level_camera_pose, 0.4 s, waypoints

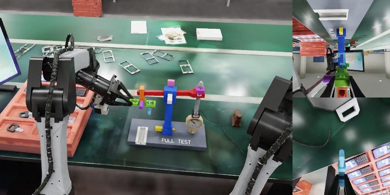R 390 665 484, 1 99 -12, 86 -7 -50, 9. L -57 570 658, 85 51 -10, 12 0 99, 24. Camera 730, 0 64 76, 100 0 0
R597666371501599488586493450009 L486642414585551490512500599024

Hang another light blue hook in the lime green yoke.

R586662366522596483595475483000 L486642414585551490512500599000
